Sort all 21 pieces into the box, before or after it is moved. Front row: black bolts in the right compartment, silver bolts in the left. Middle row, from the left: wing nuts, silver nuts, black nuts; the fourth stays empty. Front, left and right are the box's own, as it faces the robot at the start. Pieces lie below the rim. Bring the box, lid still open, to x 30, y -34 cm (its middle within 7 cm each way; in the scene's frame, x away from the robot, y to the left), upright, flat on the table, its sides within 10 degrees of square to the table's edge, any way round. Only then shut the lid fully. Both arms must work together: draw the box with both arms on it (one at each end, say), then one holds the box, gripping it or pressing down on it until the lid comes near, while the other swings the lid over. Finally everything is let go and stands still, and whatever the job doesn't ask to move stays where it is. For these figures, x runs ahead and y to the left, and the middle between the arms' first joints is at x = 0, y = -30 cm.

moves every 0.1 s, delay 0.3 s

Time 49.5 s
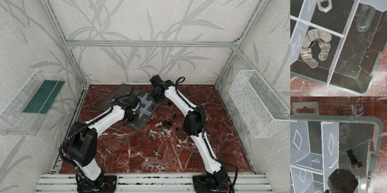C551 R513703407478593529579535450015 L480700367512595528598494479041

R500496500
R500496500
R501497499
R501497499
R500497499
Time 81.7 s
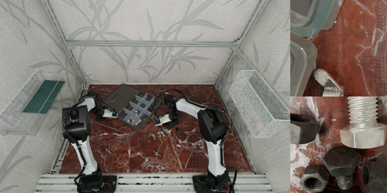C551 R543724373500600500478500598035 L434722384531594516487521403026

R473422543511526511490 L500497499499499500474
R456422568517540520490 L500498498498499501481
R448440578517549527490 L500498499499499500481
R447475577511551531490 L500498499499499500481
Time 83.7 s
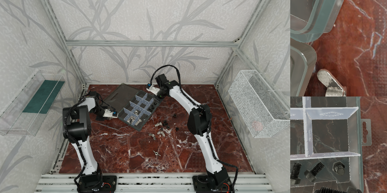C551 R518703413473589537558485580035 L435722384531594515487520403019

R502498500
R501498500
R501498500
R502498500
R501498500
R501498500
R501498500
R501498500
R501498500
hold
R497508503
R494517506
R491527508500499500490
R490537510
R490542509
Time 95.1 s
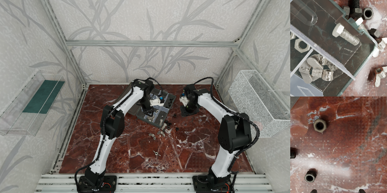C551 R565701377496599515596500527041 L509699375531594488521481404025

R489498518503496500500 L511503425519543512500
R475506533503490500500 L509512434517539511500
R463517546502484500500 L507522438514536511500
R463529537498484499500 L503529459510526509500
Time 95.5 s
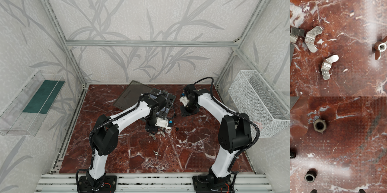C551 R565701377496599515596500527041 L513697344515598491480494402039

R470533520495486499500 L500530477506517508500
R482522507496491499500 L499519494505509504500
R489510506499494500500 L498512503504504503500
R490504506500495501500 L497510503503503503500
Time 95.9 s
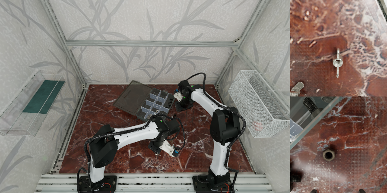C551 R558704388495599516593499536041 L516703321502600496446498416039

R491504505500496501500 L496509502502503503500
R491504505500497501500 L496509501501503503500
R491505505500497500500 L495509500501502503500
R492505504 L495508500500502503500
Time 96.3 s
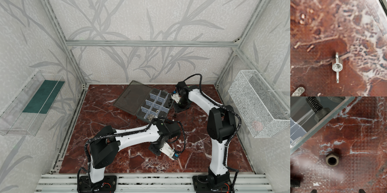C551 R556707389495599514592499540041 L517705321502600500444501417039

R494506501 L497506500
R497504500 L499503500
hold
hold
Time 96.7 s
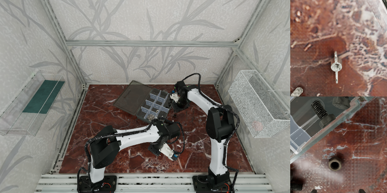C551 R554708390494599514591499542041 L516707322500600500442500418039

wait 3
R499508501500500501493 L501507500
R499516502500500501493 L502515501
R498525501 L503525501
R499534499 L504531501
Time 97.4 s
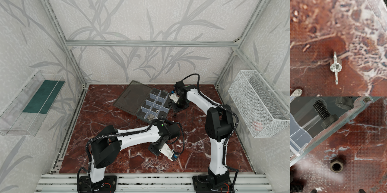C551 R554708390494599514591499542040 L516707322500600500441500419039

R500535496 L504528501
R500531497 L505523502
R500524498 L506516503502499497500
R500521499 L506513502502499497500
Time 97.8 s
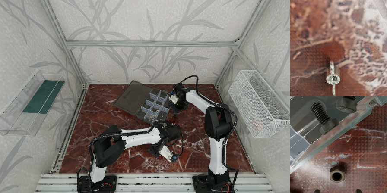C551 R553714391494599514591500542035 L515715321498600499441498419039

R500519498 L505512502
R500518497 L504511501
R501515495 L503508501
R501512495 L503505501500499500500
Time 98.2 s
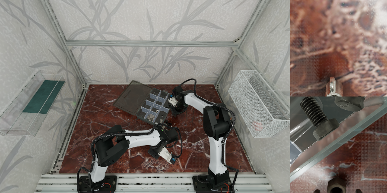C551 R553720391493599514591500543035 L515720322499600500441499419039

R501510494 L502502500
R501509494 L502501500
R502509493 L502499500500499500488
R502509493 L502498501500499499488
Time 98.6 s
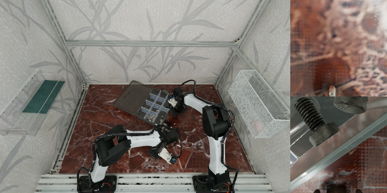C551 R553722391493599515591500543035 L515723322499600500441500419039

R502509492 L502497500500499500466
R502507494 L502496500500499500472
R501503496499500499494 L503481506501495499483
R501503496499500499494 L503467512502490498483
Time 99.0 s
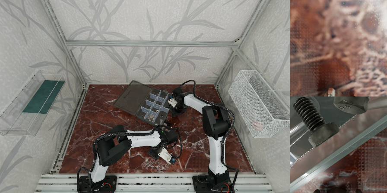C551 R553723391493599515591500543035 L515723322499600500442499419023

R501502496498500499477 L498448532503473499483
R501501495498500499479 L490434548503457501490
R501501496498500499489 L483431566504441500490
R501501496498500499490 L478439572504433500490
